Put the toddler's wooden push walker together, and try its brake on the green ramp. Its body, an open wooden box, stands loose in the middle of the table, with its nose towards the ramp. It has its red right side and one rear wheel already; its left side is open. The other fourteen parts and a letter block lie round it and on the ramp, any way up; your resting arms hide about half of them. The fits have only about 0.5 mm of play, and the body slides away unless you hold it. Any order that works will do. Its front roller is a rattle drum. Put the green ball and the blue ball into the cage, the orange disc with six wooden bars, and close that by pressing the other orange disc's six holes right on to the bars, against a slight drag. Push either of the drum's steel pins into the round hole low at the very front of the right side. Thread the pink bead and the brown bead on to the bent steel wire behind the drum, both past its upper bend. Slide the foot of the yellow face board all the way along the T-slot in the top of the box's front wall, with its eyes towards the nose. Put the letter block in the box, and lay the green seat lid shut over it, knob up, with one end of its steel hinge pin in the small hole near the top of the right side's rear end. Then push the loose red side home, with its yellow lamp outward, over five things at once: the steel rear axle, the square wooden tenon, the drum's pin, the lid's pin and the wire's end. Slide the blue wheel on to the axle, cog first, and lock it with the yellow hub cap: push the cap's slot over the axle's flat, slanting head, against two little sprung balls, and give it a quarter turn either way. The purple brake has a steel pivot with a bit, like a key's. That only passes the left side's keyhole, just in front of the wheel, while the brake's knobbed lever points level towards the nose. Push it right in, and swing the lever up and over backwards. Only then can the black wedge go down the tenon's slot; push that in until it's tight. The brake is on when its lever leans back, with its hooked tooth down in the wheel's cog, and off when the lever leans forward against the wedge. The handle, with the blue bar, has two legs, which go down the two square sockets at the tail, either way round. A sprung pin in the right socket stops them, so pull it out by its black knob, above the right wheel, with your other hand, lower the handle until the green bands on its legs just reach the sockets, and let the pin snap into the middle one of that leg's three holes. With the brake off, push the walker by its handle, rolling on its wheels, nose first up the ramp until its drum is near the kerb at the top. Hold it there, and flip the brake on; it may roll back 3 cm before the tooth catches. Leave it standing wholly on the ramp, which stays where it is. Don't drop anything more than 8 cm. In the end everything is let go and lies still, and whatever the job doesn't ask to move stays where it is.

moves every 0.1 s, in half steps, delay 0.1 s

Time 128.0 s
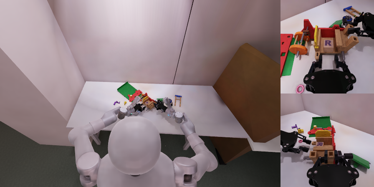C550 R528757433434522572574500567018e596730310 L502766430565547559568499427034e401715341

L488494501493498507500
L486494503493498507500
L486496501493498509500
L486494501493498509500
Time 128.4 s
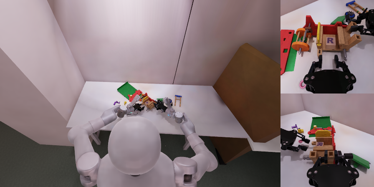C550 R528757433434522572574500567018e596730310 L500766430561554557569498428034e400713342

L488494501493498507500
L488494501493498507500
L486496501493498507500
L486496503493498509500
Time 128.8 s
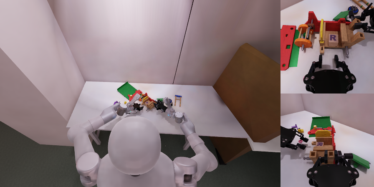C550 R528757433434522572574500567018e596730310 L497766430557561555570498429034e401710343

L476496504485496514495
L468494503480494518495
L460488506478494522495
L458488504476494524500
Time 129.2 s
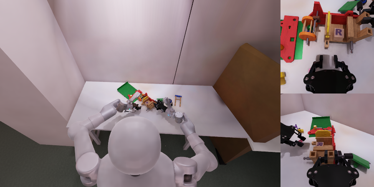C550 R528757433434522572574500567018e596730310 L490766429546576546573497431030e403705346

L459488508476494524500
L462490506478494524500
L476492504485496515500
L482494504487496511500
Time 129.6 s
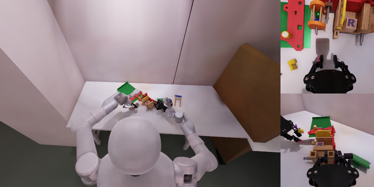C550 R528757433434522572574500567018e596730310 L483765430532588535576499435028e409699350

L478498500485496514500
L482496502487498513500e528452515
L486496501491498509500e525450514
L485492508497498508500
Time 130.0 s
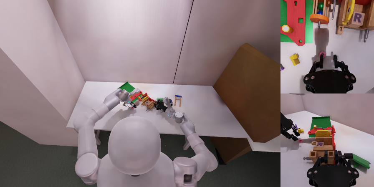C550 R528757433434522572574500567018e596730310 L480765429525593527577498436028e413694352

L486494503495498509500
L488498499491498509500
L486498501489498509500e535462511
L490498501493498507500e529460507
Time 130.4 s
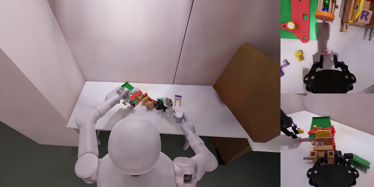C550 R528757433434522572574500567018e596730310 L477765429519596522578498438028e417689354

L491492509501500506500
L496498504
hold
hold
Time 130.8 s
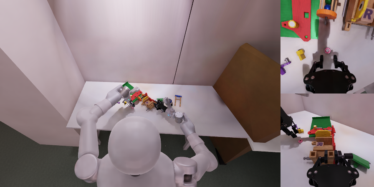C550 R528757433434522572574500567018e596730310 L476764430517597520578500438028e421685355

hold
L502518502
L505532506
L504538504
L502524502
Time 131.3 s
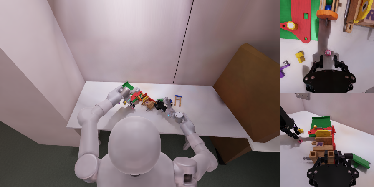C550 R528757433434522572574500567018e596730310 L476768431517596521578500438028e422686355

L502520500e516488502
L502520502e516486502
L497514506
L500514504
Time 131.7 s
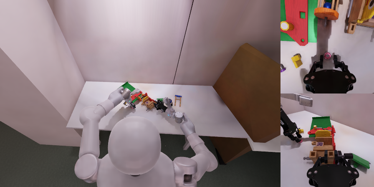C550 R528757433434522572574500567018e596730310 L477772432517596520578499438028e425686355

L502514502
L502516500
L502516500e514494501
L500512500e512490501
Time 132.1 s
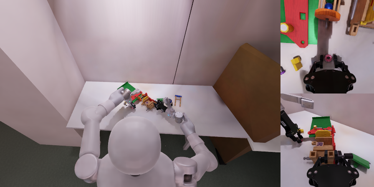C550 R528757433434522572574500567018e596730310 L477774432517596520578499438028e427686356

L496502502
hold
L500500500500500500480
L500500500500500500480
